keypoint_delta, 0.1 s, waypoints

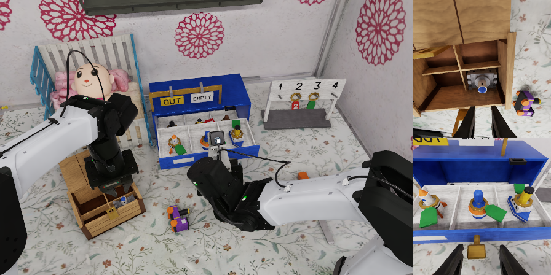R 17 624 461, -12 43 90, 99 -1 14, 45. L -203 643 398, 0 100 -2, 91 1 42, 21. Camera 745, 0 76 66, 100 0 0

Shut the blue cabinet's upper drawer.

R498502506489503494498505500 L499500500505499502497499498
